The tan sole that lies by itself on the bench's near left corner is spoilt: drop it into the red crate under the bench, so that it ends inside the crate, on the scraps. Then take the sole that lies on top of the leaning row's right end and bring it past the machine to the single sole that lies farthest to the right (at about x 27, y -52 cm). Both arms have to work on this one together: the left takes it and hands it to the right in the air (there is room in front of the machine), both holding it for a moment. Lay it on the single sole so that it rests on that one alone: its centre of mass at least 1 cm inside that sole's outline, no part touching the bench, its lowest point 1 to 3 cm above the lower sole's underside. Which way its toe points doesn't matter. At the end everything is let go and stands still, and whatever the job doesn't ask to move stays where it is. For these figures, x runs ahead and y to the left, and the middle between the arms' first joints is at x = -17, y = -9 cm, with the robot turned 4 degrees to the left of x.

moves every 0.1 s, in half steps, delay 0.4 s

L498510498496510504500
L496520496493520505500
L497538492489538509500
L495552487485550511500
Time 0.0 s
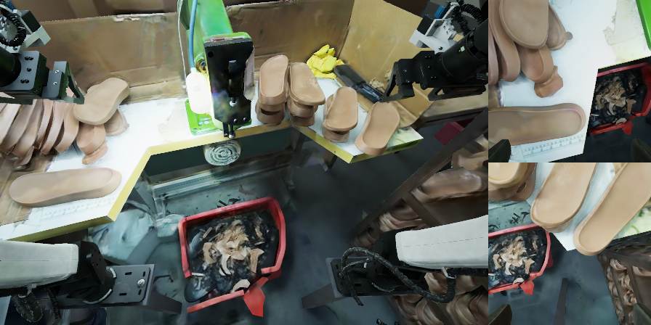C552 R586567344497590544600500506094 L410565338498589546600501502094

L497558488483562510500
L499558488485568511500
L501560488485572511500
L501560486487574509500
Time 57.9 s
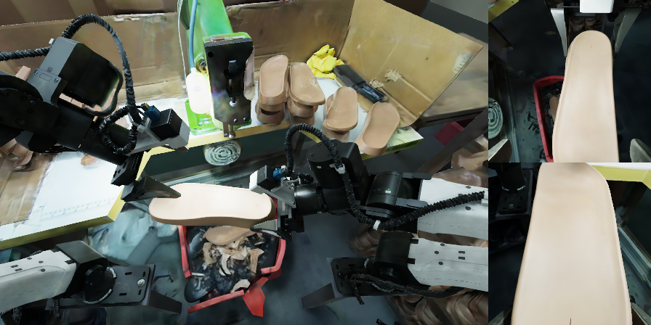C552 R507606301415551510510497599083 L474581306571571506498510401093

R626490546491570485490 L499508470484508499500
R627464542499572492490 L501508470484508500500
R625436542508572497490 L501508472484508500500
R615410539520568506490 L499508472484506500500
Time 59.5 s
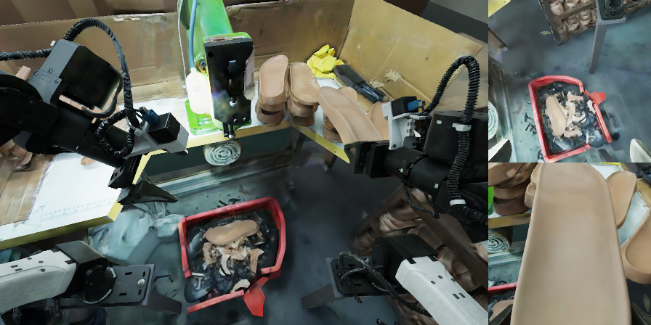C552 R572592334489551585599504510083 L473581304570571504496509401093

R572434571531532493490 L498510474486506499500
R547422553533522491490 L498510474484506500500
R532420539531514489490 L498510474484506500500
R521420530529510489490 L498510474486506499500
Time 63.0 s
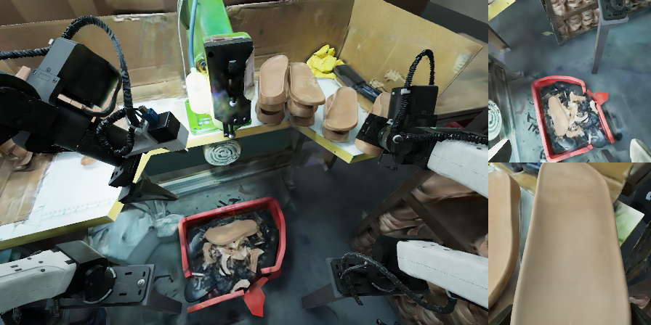C552 R597604354541558570585504447083 L473581305571571505496511401093

R507500511507506495490 L501504494
R508506505505506494490 L499504494
R506508501503506494490 L499504494
R506506499501506494490 L499504494
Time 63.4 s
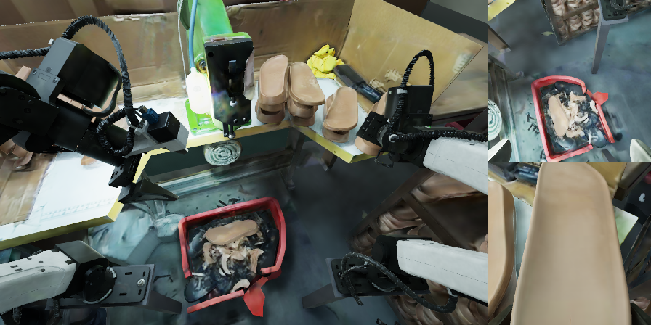C552 R599603355545555571582505444083 L473581305571571505496511401093

R506504497501506494490 L499504494
R506502497501506494490 L501504492
R506500497501504494490 L501504492
R506502497501504494490 L501504492
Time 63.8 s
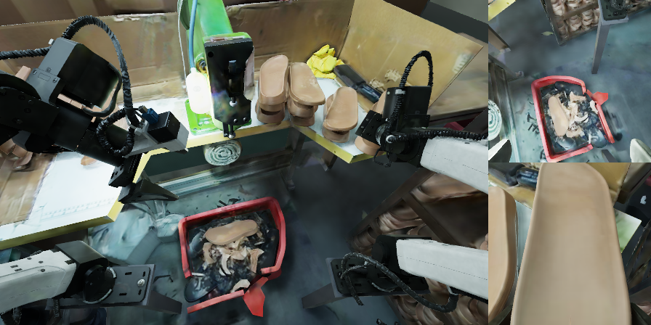C552 R599603357545554571582506443083 L473581305571571505496511401093

R504502496501504494490 L499504494
R504502496501504494490 L499504494
R504502496501504494490 L499504494
R504502496501504494490 L499504494
R504502496501504494490 L499504494
R504504496501504494490 L501504494
R505504494501504494490 L501504492
R504502496498504496490 L501504492
R502500496 L499504494
L499504494
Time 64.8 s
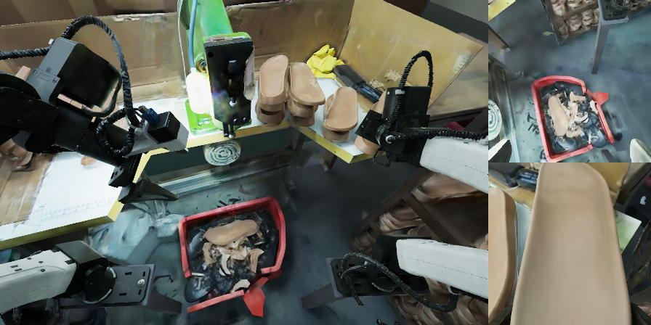C552 R599603357546553572582507443083 L473581305571571505496511401093

L499504494
R500514498 L501504494
R500526498498502498490 L501504494
R500526498 L499504494
R500528498498500500490 L499504494
R498522502 L499504494
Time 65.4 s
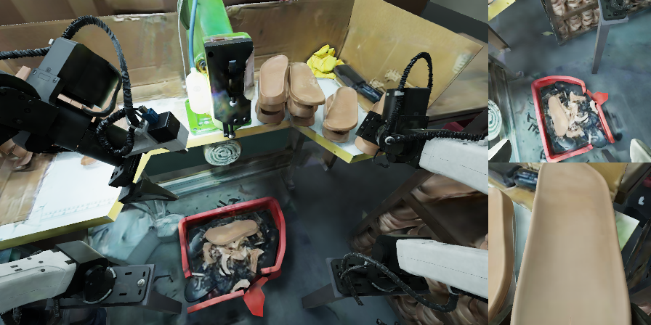C552 R599604357546553571582506442083 L473581305571571505496511401093

R498522504 L501504492
R498518502500500500490 L501504492
R498516502 L501504494
R498514504500498500490 L499504494
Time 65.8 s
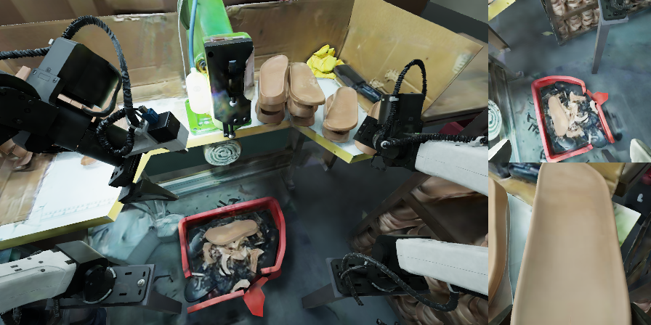C552 R599608356547554570581505442083 L473581305571571505496511401093

R496518502 L499504494
R496522502 L499504494
R496518500 L499504494
R496512502 L501504492
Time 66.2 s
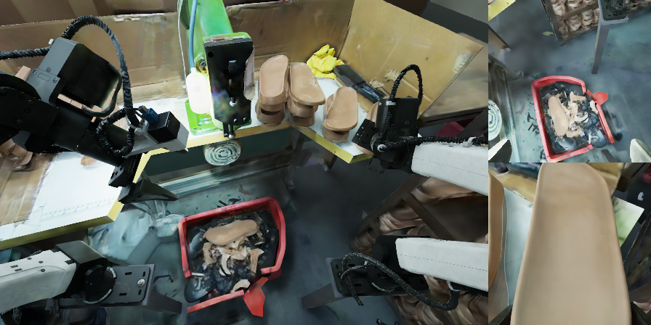C552 R599610356547554570581505442083 L473581305571571505496511401093

R496506502 L501504492
R496504502 L501504494
R496506502 L499504494
R496506500 L499504494
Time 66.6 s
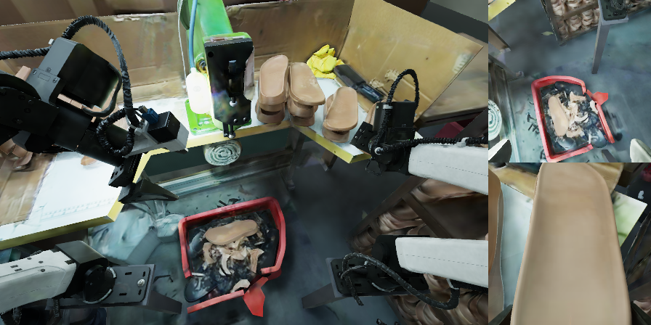C552 R599613356547555569581504442083 L473581305571571505496511401093

R496506500 L499504494
R496506500 L499504494
R496506500 L501504494
R496506500 L501504492
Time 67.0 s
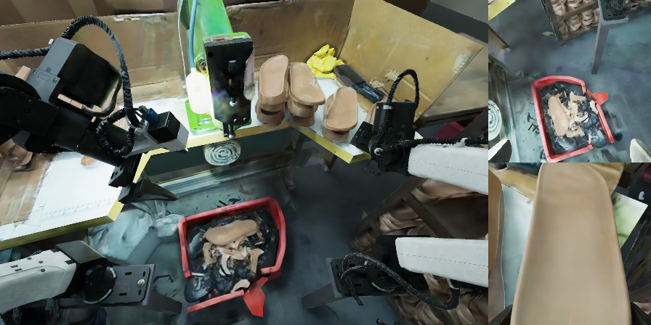C552 R599612357547554570581505442083 L473581305571571505496511401093

R496506500 L501504492
R496506500 L499504494
R496506500 L499504494
R498502500 L499504494
L499504494
L499504494
L501504494
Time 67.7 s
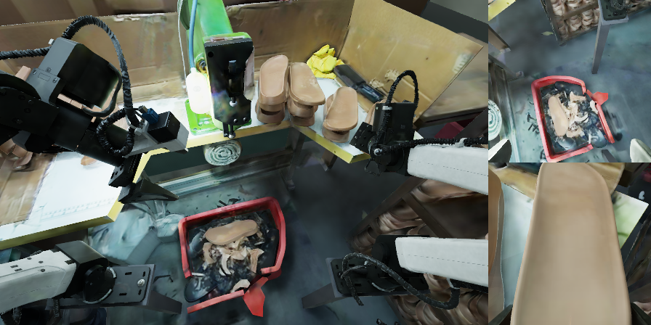C552 R599613356546554570582504442083 L473581305571571505496511401093

R498500500500498502514 L501504492
R498500500500498502510 L501504492
R498500500500498502508 L499504494
R498504496 L499504494
R499506494 L499504494
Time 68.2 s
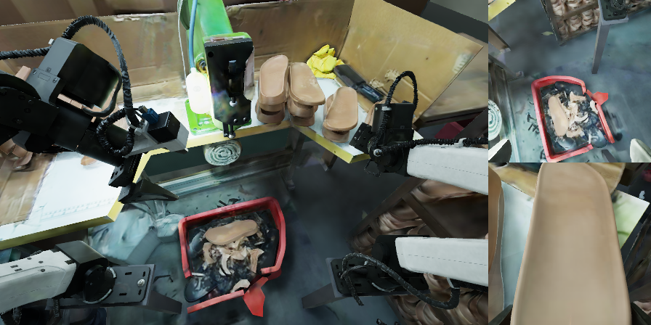C552 R599613356546555570582504442083 L473581305571571505496511401093

R499506494 L501504494
R493480487 L501504494
R488454479494498501500 L499504494
R477422464487498507500 L499504494
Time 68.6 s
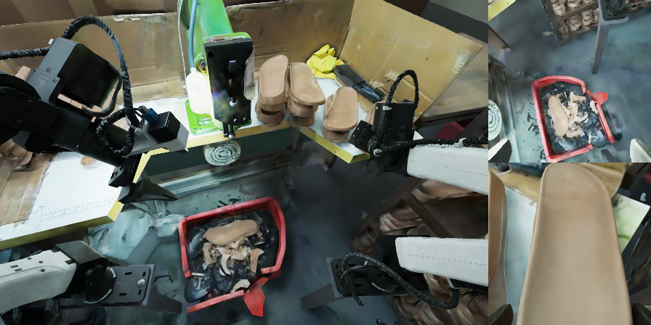C552 R599612357546553571582506443092 L473581305571571505496511401093

R468398453481500510500 L499504494
R469408441473500513500 L501504492
R473440427462502515500 L501504492
R486490430461504510500 L501504492
R493520441465502507500 L499504494
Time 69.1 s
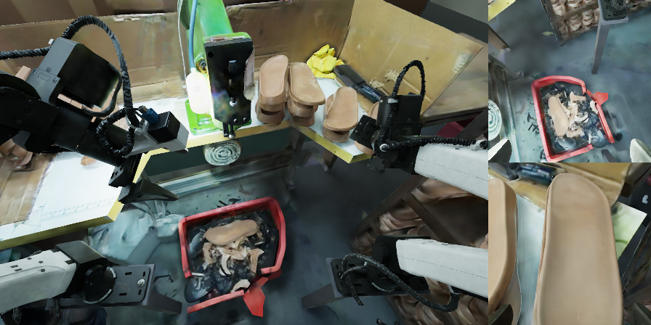C552 R596603356544552573583508444092 L473581305571571505496511401093

R498530454472502503500 L499504494
R499518466480502502500 L499504494
R498510474486500503500 L499504494
R498504480490500501500 L499504494
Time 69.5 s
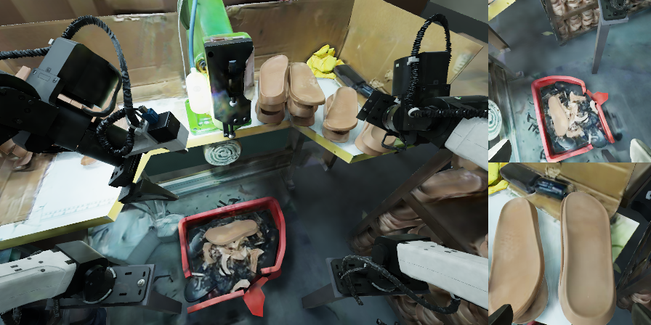C552 R592589353541558570582510444092 L473581305571571505496511401093

R498502482490500501500 L499504494
R498502484492500501500 L501504492
R498502482492500501500 L501504494
R500500484492500501500 L499504494
